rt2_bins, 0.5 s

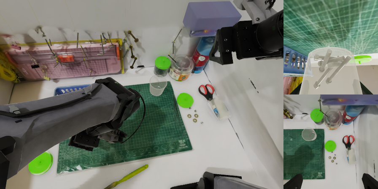R 280 -280 310, 48 -2 -88, 0 -100 2, 92. L 227 126 72, 16 62 -77, -97 25 0, 68. Camera 50 -14 558, 50 -14 -85, -16 -98 6

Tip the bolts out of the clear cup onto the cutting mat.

0 128 128 128 128 128 128 0 150 84 136 58 146 134 80
